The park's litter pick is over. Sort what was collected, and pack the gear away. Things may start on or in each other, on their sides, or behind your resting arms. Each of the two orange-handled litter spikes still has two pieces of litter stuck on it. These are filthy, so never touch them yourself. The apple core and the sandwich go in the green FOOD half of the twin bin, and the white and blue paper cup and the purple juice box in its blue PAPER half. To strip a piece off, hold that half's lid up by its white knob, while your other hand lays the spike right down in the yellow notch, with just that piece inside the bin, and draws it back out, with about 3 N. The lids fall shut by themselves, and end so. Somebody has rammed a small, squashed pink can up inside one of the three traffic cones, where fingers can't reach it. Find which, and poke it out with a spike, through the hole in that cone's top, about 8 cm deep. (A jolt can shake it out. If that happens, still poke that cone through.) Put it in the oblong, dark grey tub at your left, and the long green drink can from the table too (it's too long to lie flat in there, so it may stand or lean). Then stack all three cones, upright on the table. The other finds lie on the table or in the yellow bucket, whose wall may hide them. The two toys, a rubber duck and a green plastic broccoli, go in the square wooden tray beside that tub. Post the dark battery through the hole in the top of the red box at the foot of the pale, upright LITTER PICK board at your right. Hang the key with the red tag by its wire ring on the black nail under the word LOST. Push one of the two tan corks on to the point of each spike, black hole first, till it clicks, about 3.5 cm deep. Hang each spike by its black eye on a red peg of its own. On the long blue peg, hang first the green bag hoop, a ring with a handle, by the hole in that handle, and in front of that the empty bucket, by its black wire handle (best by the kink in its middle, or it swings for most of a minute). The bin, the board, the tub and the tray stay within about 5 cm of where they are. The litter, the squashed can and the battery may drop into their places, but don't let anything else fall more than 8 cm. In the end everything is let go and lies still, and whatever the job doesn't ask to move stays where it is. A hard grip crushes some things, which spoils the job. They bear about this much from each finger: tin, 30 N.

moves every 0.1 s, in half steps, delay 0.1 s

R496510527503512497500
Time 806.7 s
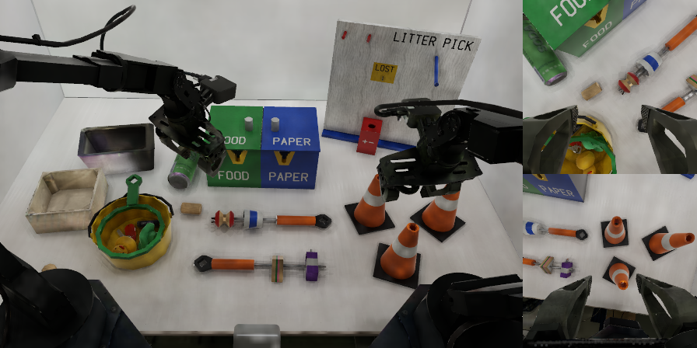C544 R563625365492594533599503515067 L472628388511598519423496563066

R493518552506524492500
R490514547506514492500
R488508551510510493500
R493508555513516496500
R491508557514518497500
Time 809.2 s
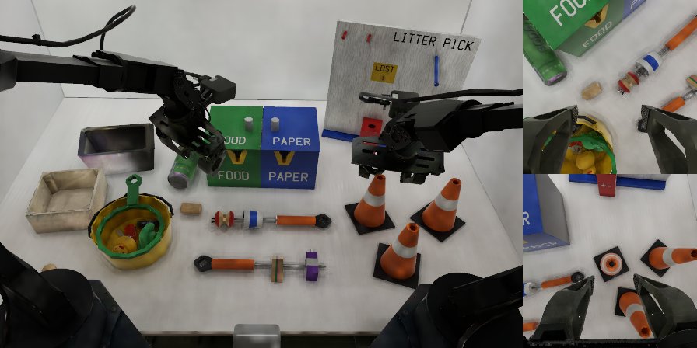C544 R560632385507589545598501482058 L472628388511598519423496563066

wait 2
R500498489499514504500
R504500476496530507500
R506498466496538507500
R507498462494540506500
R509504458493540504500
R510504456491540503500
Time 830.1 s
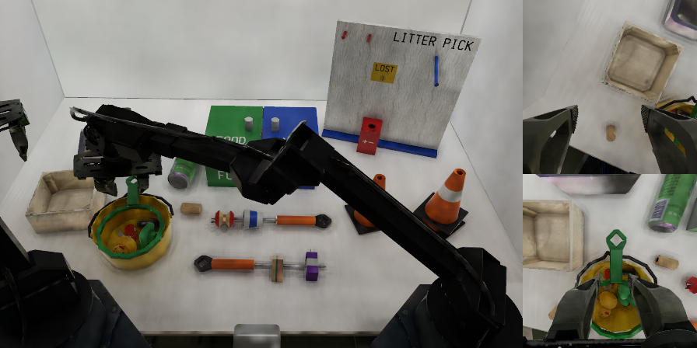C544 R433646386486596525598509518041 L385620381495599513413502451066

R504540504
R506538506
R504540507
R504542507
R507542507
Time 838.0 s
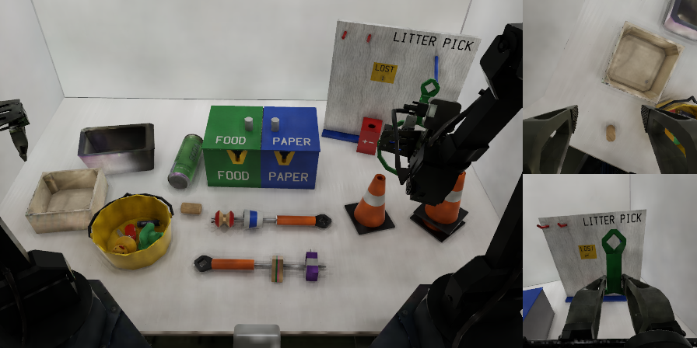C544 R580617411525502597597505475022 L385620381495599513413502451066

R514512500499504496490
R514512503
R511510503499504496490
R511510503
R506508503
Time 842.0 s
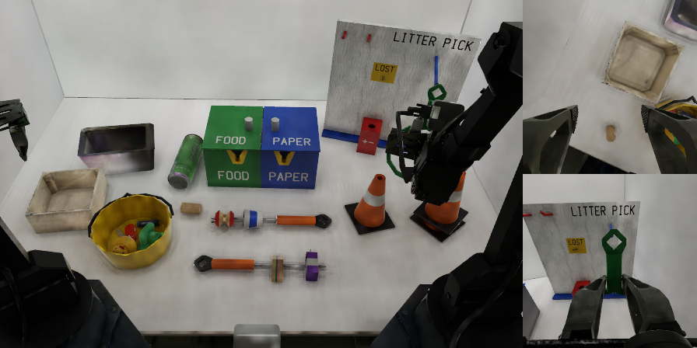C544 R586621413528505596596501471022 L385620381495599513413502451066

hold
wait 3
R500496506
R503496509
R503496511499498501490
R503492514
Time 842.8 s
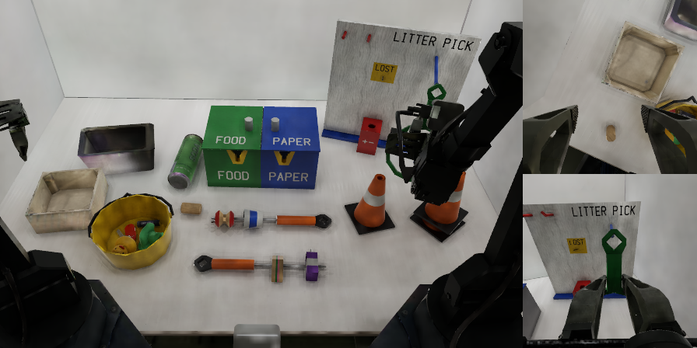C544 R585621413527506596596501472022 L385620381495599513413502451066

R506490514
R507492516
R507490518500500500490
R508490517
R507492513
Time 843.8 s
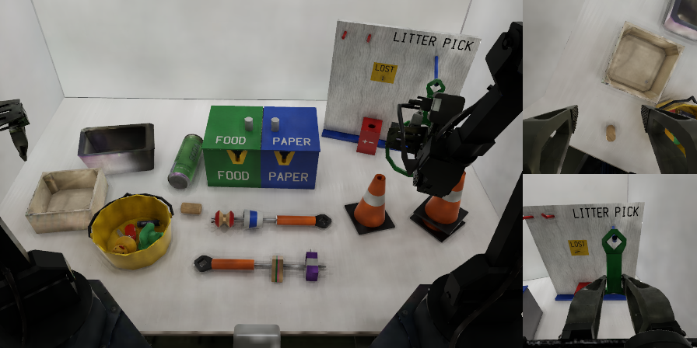C544 R585619415526507596596502473022 L385620381495599513413502451066

R503500509
R504502510
R503502511
R504504513
R503510511
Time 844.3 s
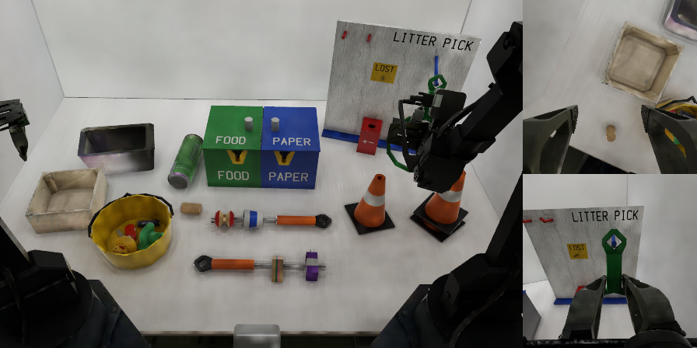C544 R586618417527505596596502473022 L385620381495599513413502451066

R503512511
R500500500500500500490
R500500500
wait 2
R497500491
R496500484
R494502480
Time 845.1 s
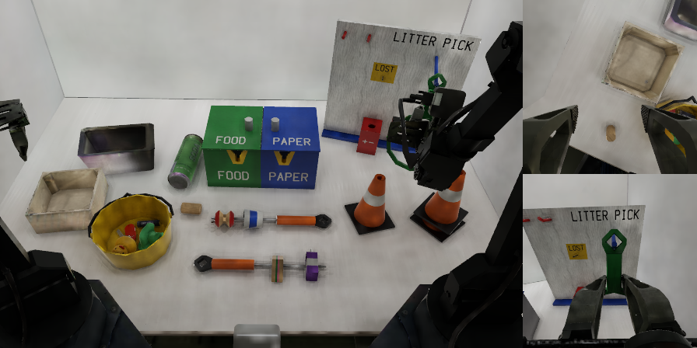C544 R586618418527506596596502473022 L385620381495599513413502451066

R494498483
R493502484
R493502484
R490504482
R490502482
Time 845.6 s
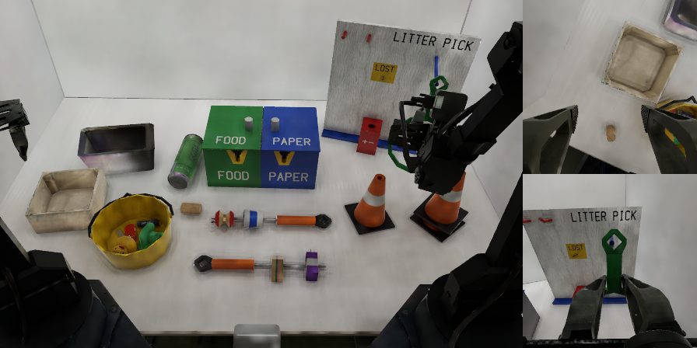C544 R586618416527505596596502472022 L385620381495599513413502451066

R489504483
R492502489
R492504491
R494504491
R493504493
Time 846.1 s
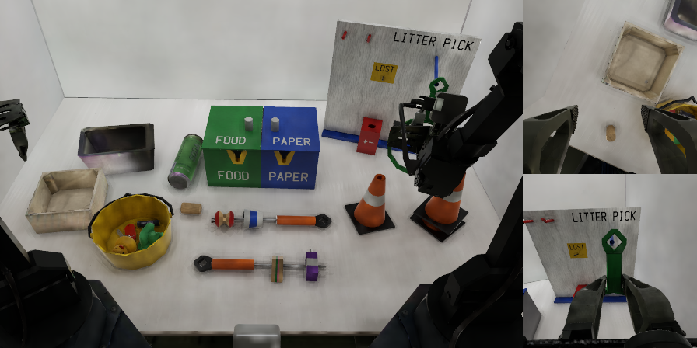C544 R586617414527505596596502472022 L385620381495599513413502451066

R493504493
R494504494
R496504496
R497502497
hold
hold
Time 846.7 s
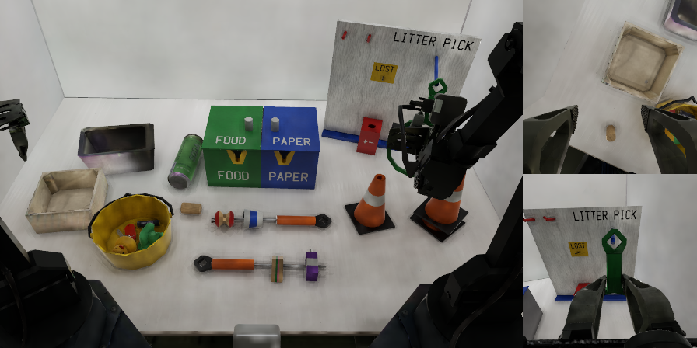C544 R585618413527505596596501473022 L385620381495599513413502451066

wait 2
R503502503
R503504509
R506504511497500500490
R507508513
R507506518
R510504518499502499490
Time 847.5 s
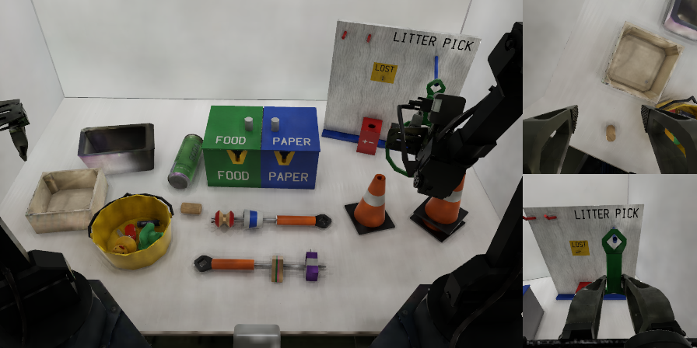C544 R585618414526506596597501474022 L385620381495599513413502451066

R508506514
R507504510
R507504507
R507504507
R507502507
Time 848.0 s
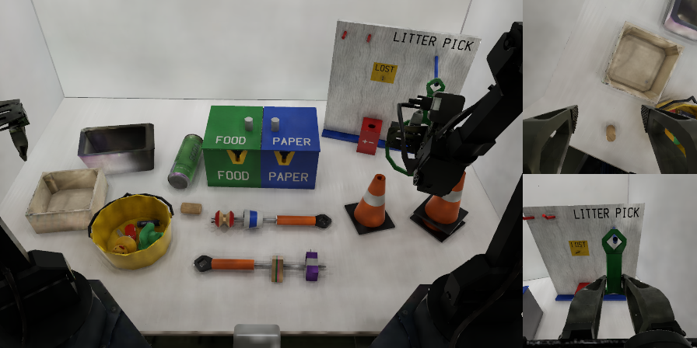C544 R585619415526507596596501474022 L385620381495599513413502451066

R506504506
R506502509
R504502510
R503502511
R501500513
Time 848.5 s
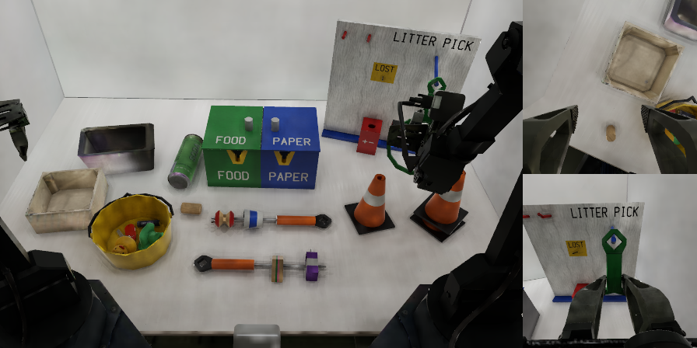C544 R586619417527507596596501473022 L385620381495599513413502451066

R501500513
R503502511
R504504510
R501500510
R501502510
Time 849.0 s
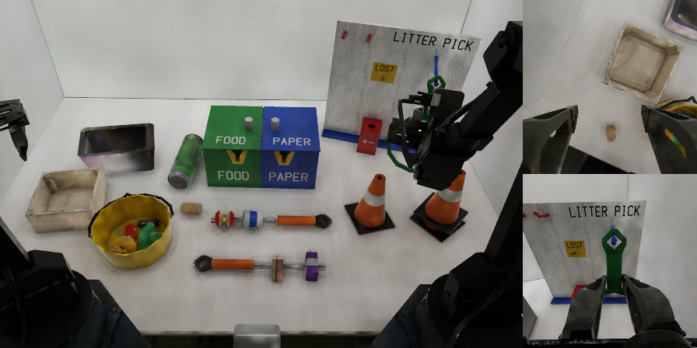C544 R587620419527507596596501473022 L385620381495599513413502451066

R503502511
R503502511
R501502510
R500500511
R501500510
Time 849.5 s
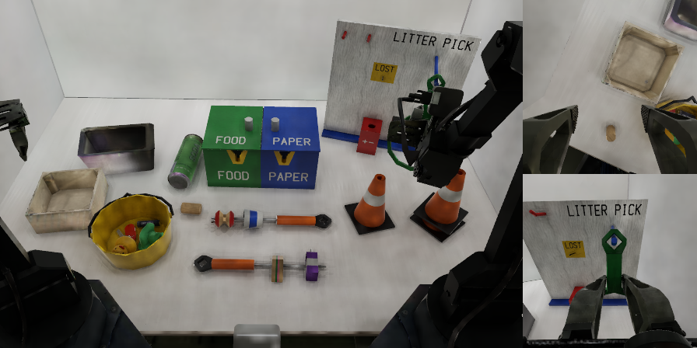C544 R588620422527507596596501473022 L385620381495599513413502451066

R503500511
R503500511
R503498509
R499496504
hold
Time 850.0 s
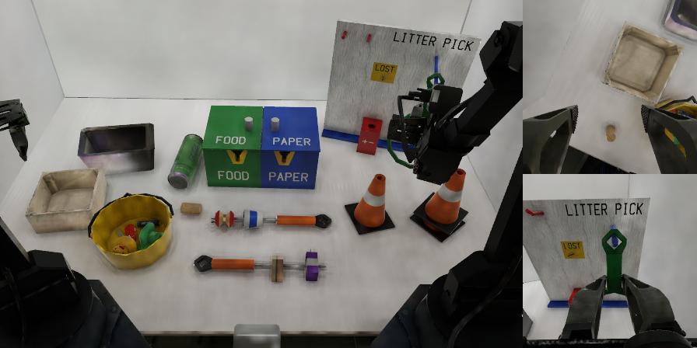C544 R588621423527507596596500473022 L385620381495599513413502451066

hold
R507498521507500499490
R512496544514500497490
R517496557518500496490
R517494560518500496490
R515494558518500496490
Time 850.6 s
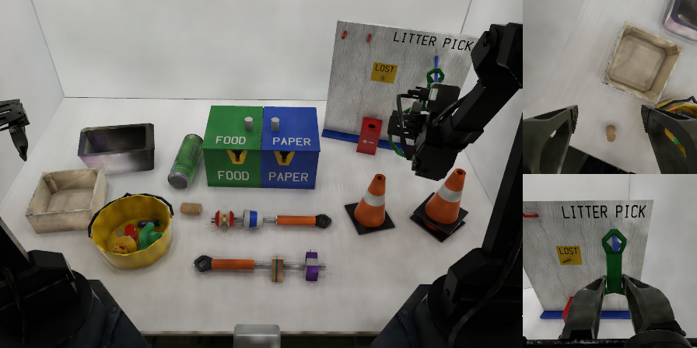C544 R591621432527499596596500473022 L385620381495599513413502451066

R514494551517500497490
R511494540514500497490
R508492531513498499490
R505492528511498500490
R507492524508500500490
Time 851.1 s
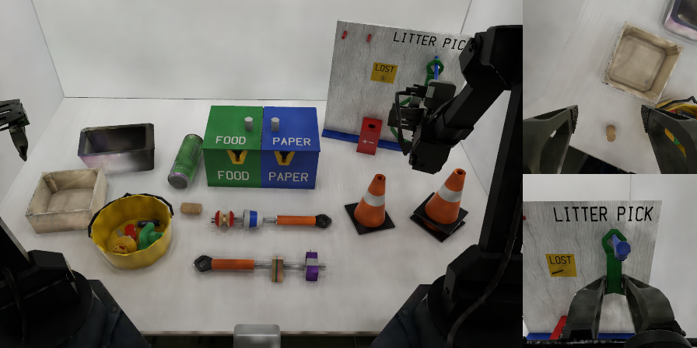C544 R594621441527490596596499473022 L385620381495599513413502451066

R506492520508500500490
R504490516508500500490
R504492513507500501490
R501492513506498500490
R503492509
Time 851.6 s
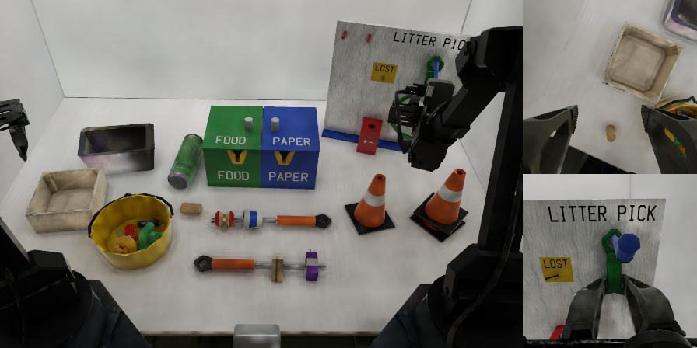C544 R594622444527486595596499473022 L385620381495599513413502451066

R501490504
R499494501
R500496500
R499498501
R496496501504500501514
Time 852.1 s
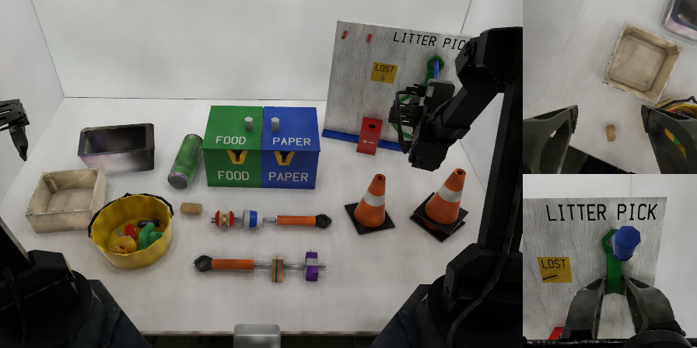C544 R595622445527485595596499473022 L385620381495599513413502451066

R497498500501500501512
R497496500501500501511
R499494499
R499494499
R497494500
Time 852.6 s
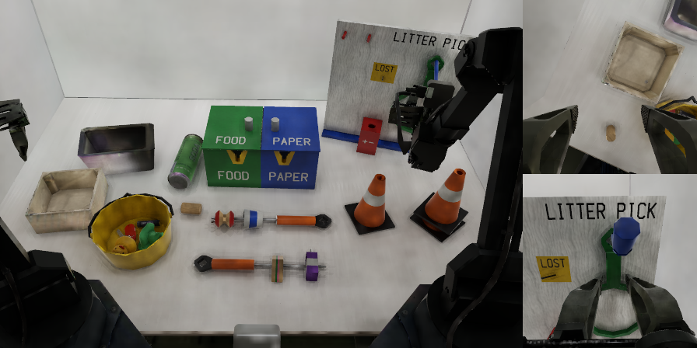C544 R595622445527485595596499472034 L385620381495599513413502451066

R497494500
R497496500
R497494500
R496494501
R496494501
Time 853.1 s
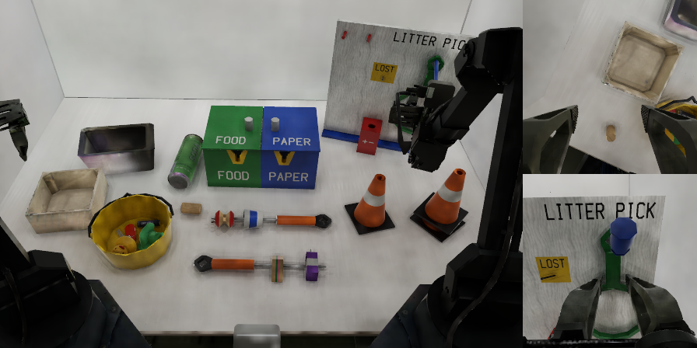C544 R595622445527485595596500472034 L385620381495599513413502451066

R497496500
R500496500
R500494500
R500496500
hold
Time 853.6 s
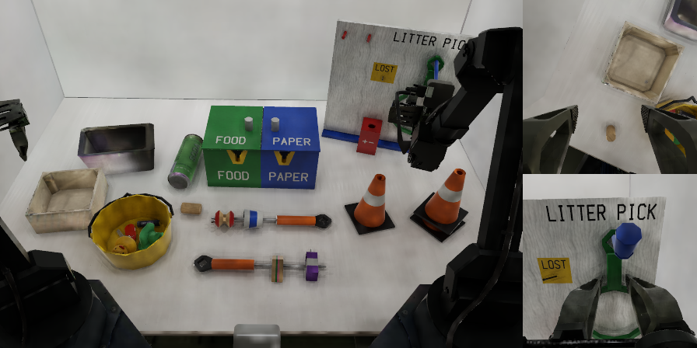C544 R595622445527485595596500472034 L385620381495599513413502451066

hold
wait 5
R492504472494500503500
R483502443489500503500
R475504423483498506500
R481504443487498504500
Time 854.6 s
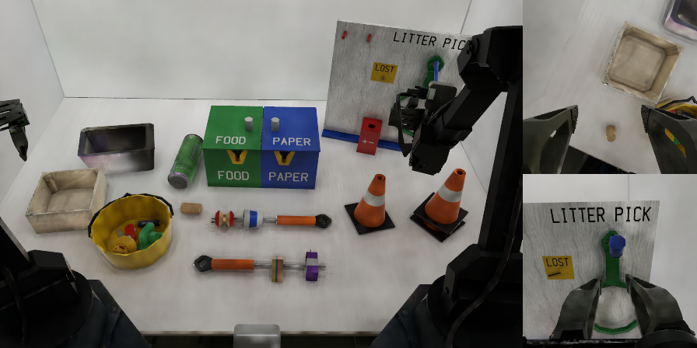C544 R594621439527489595596500472034 L385620381495599513413502451066

R482508442487500504500
R481512432484502504500
R474510419482500504500
R481512440486500503500
R475516443482496504500
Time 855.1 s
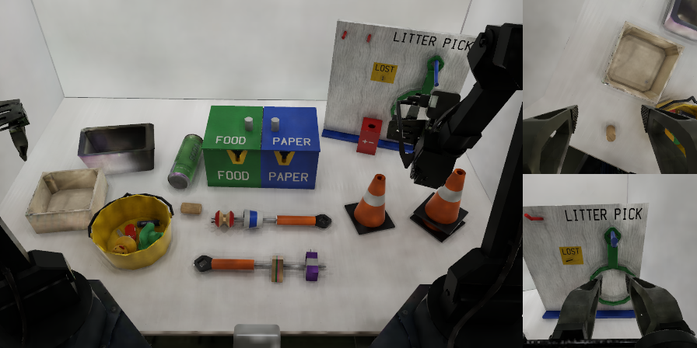C544 R588621424527499596596501473034 L385620381495599513413502451066

R464524438476494504500
R461522440476492504500
R449526446472486503500
R445534447466478503500
R432540449463472503500
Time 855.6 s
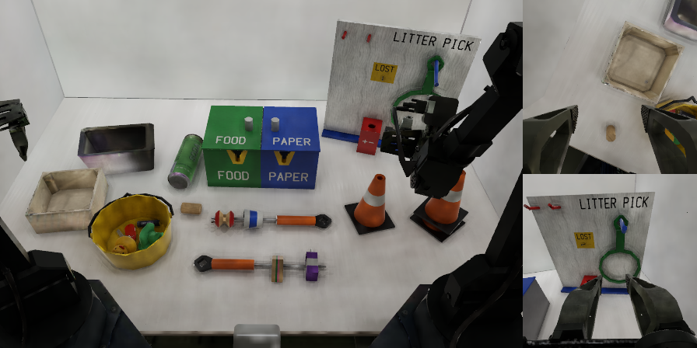C544 R581622413521514597598502479034 L385620381495599513413502451066

R427542451462470501500
R449532466473478498500
R449534466473476496508
R442538461469474494508
R454532470476480496505
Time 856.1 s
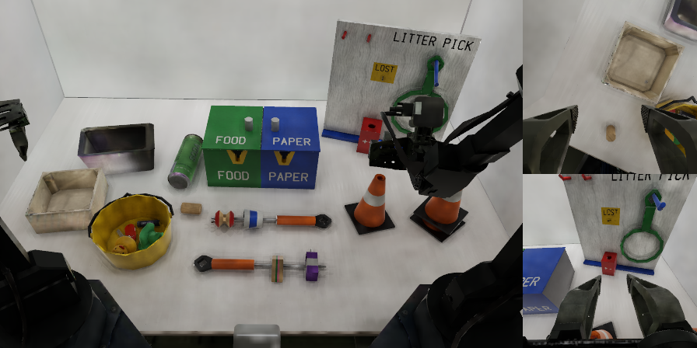C544 R569626405503534594600501497039 L385620381495599513413502451066

R448534467475476494500
R444538463470472493500
R431540456466466491500
R430542454466464488500
R431536459468464487500
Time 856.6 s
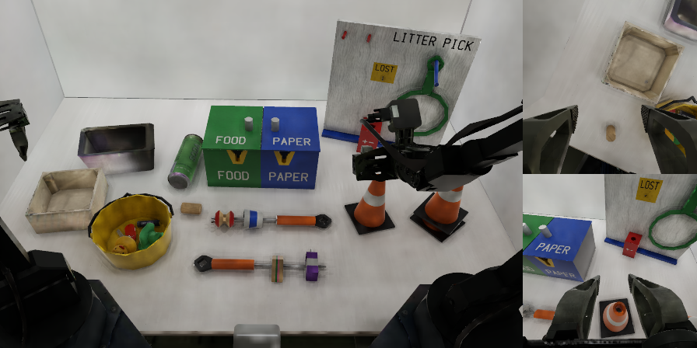C544 R555631396484554583598498520042 L385620381495599513413502451066

R432534463468466487500
R431530464468468487500
R430532463466468486500
R430532463463470486500
R431530464465470484500
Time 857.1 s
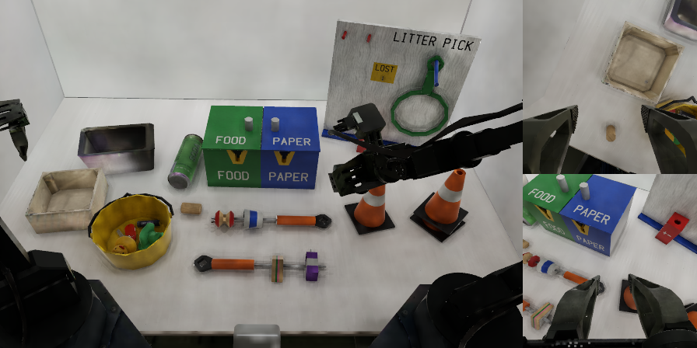C544 R542635389472571564591497542042 L385620381495599513413502451066

R434532464465468484500
R437534464465470484500
R438532466466472483500
R439530467469470480500
R445528470473468476500
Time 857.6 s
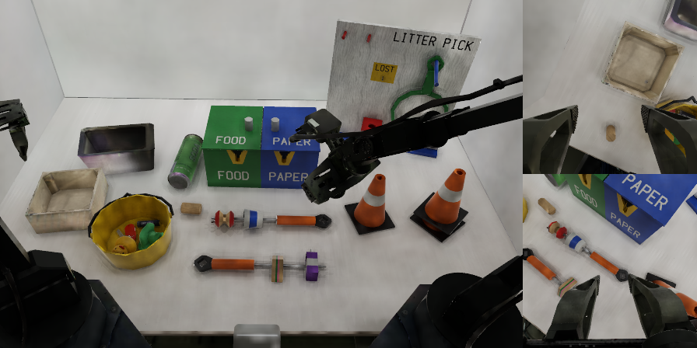C544 R529639381470587539578499562042 L385620381495599513413502451066

R446530471475466474500
R448530470475466474500
R448528470478466474500
R448528470479466473500
R448528470479466470500
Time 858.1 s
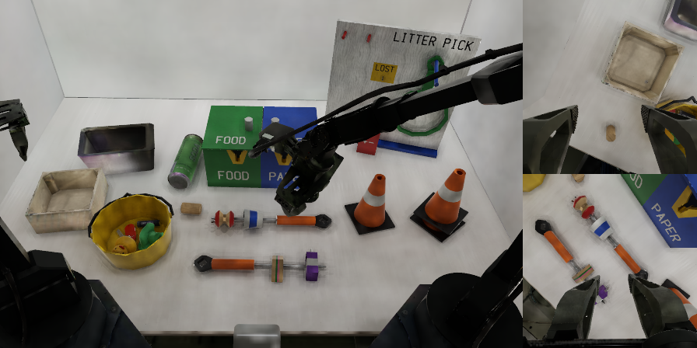C544 R516643375480597515559500581042 L385620381495599513413502451066

R448528473482466470500
R449528471482466470500
R448526470483466469500
R448526470485466467500
R446526469486466466500
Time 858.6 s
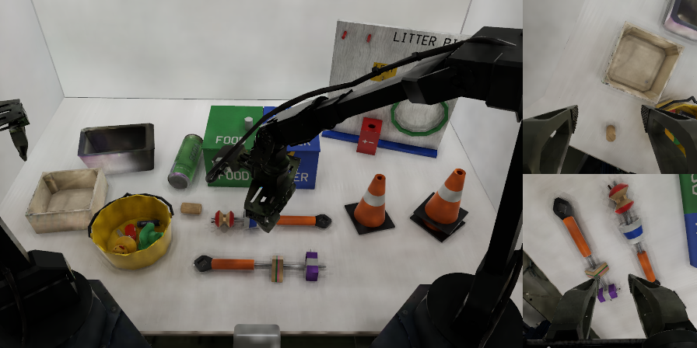C544 R506646369498600501540500591042 L385620381495599513413502451066

R446528469486466466500
R448526470490468467500
R455524471492472472500
R462518479493476476500
R470516484494480480500
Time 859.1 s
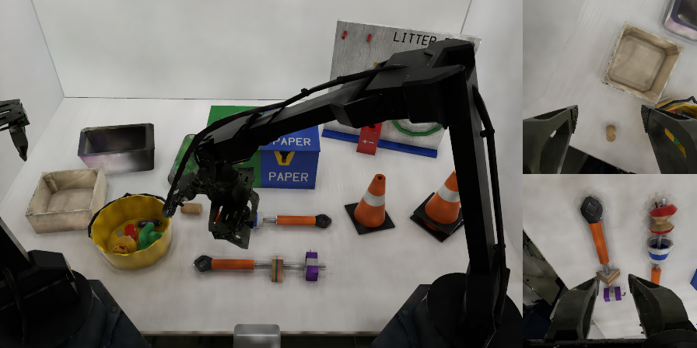C544 R494649363521598496518500598042 L385620381495599513413502451066

R476516487497484483500
R477514489497488486500
R480512489497490489500
R486510491499490490500
R486510494497492491500
